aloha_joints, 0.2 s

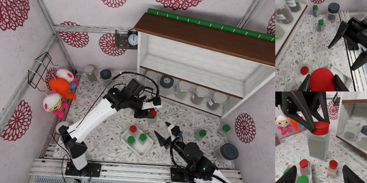R joints 49 22 22 -6 7 2, 183 -125 255, 75 66 -9, 66 -75 0, 75. L joints -44 104 114 -63 34 36, 240 -70 309, -4 -74 -67, -100 5 0, 41. Camera -91 -3 982, 57 2 -82, 5 -100 1
[-0.774, 1.815, 1.987, -1.106, 0.585, 0.632, 0.43, 0.847, 0.376, 0.383, -0.113, 0.123, 0.034, 0.80]

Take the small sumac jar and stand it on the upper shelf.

[-0.774, 1.815, 1.987, -1.106, 0.585, 0.632, 0.30, 0.810, 0.576, 0.417, 0.116, 0.097, 0.035, 0.79]
